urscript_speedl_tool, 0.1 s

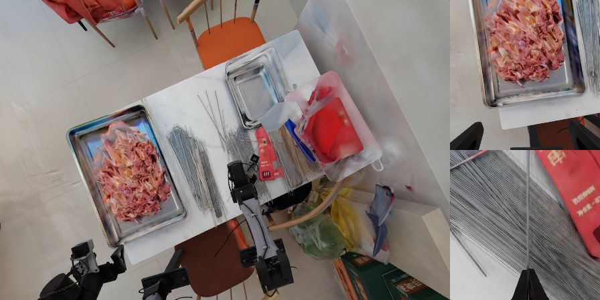R 89 977 -46, 15 94 29, 88 1 -47, 2. L -381 717 -294, -11 90 43, 96 -1 26, 92. Camera 1031, 0 100 5, 100 0 0

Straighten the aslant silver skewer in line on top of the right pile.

speedl(in_tool([-0.003, -0.003, -0.001, 0.00, 0.00, 0.00]), a=5) # right
rq_move(255) # right
speedl(in_tool([0.000, 0.000, 0.000, 0.00, 0.00, 0.00]), a=5) # left
rq_move(0) # left
